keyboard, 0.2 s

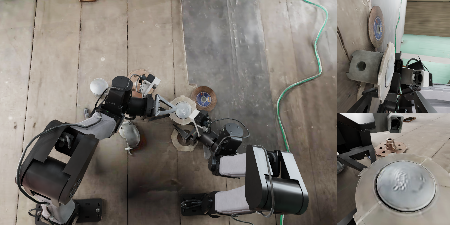R 153 749 126, -69 34 64, 69 4 73, 80. L 94 695 141, 98 18 -7, 19 -98 4, 62. Camera 768, 13 97 19, 99 -13 0

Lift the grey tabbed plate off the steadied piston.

R> d1 L> x1
